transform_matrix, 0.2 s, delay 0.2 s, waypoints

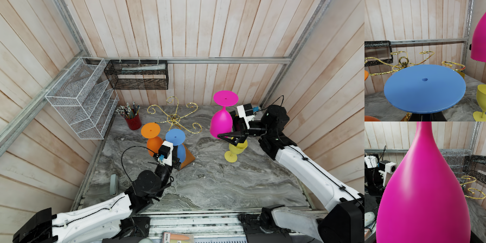R 283 -89 357, 7 100 0, 100 -7 -2, 80. L 248 83 307, 91 -38 17, -38 -93 -3, 10. Camera -51 62 801, 63 -1 -77, -2 -100 0
right matrix: 0.019 0.997 0.073 0.283 -0.002 -0.073 0.997 -0.089 1.000 -0.019 0.001 0.357; gripper: 0.080
left matrix: -0.164 -0.377 0.911 0.248 0.040 -0.926 -0.376 0.083 0.986 -0.026 0.167 0.307; gripper: 0.010

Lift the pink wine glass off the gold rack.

right matrix: 0.016 0.997 0.074 0.283 0.002 -0.074 0.997 -0.089 1.000 -0.016 -0.003 0.358; gripper: 0.075
left matrix: -0.159 -0.363 0.918 0.250 0.033 -0.931 -0.362 0.078 0.987 -0.027 0.160 0.309; gripper: 0.005
